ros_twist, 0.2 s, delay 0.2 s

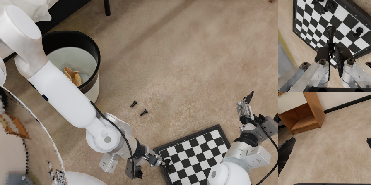R 669 -69 315, 96 23 -16, 16 -92 -37, 101. L 359 34 127, 41 -51 -75, 1 83 -56, 10. Camera 122 -76 1142, 32 32 -89, 71 -70 0

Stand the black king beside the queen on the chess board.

right_twist: {linear: {x: 0.000, y: 0.000, z: 0.000}, angular: {x: 0.00, y: 0.00, z: 0.00}}
right_gripper: {position: 0.101}
left_twist: {linear: {x: 0.013, y: -0.039, z: -0.107}, angular: {x: 0.77, y: -0.70, z: -1.05}}
left_gripper: {position: 0.000}
